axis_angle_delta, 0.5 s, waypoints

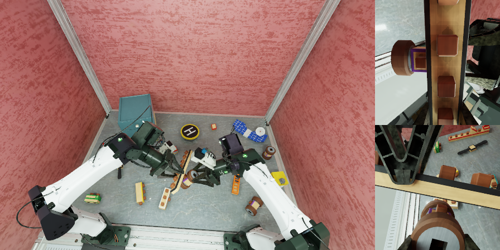R 192 -69 257, -12 83 -54, 97 -3 -26, 51. L 178 -3 299, -21 -79 -57, 20 -61 77, 31. Camera -78 -48 896, 63 3 -77, 6 -100 1

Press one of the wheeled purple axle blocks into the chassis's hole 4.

right position: -0.4 0.3 0.9; rotation: 0.95 0.02 0.30 1.5; gripper: 0.9
left position: 0.0 0.0 0.0; gripper: 0.0
